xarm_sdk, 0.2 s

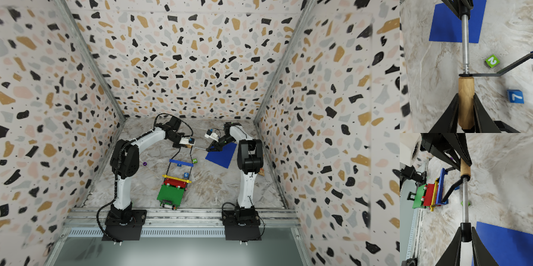R 370 -139 107, -15 76 -63, 87 -21 -45, 17. L 403 8 106, 13 -54 -83, -93 23 -30, 24. Camera -133 -52 872, 64 -3 -76, 0 -100 4
right.set_servo_cartesian([370.5, -139.4, 106.6, -144.3, -38.9, 52.2])
right.set_gripper_position(158)
left.set_servo_cartesian([402.5, 8.3, 106.0, -160.1, -28.3, -113.8])
left.set_gripper_position(217)

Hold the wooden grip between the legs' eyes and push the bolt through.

right.set_servo_cartesian([371.6, -139.8, 105.9, -141.3, -41.1, 50.8])
right.set_gripper_position(0)
left.set_servo_cartesian([400.5, 7.3, 110.0, -160.3, -27.9, -113.3])
left.set_gripper_position(0)
